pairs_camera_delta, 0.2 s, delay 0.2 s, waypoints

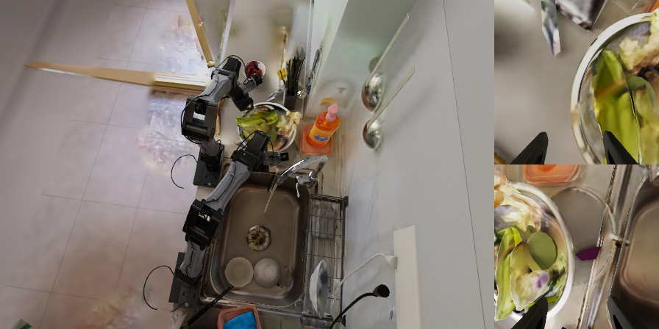R 65 -30 1181, 31 -7 95, 6 100 5, 61. L 4 -265 1284, 47 21 86, 46 77 -44, 56. Camera 1428, 0 -35 -94

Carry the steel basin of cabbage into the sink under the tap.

R: position x=+9 y=-2 z=+21 rotation rx=-3.2 ry=+0.0 rz=+1.6 grip=-3 | L: position x=+0 y=+0 z=+0 rotation rx=-0.2 ry=-0.2 rz=-0.2 grip=+1
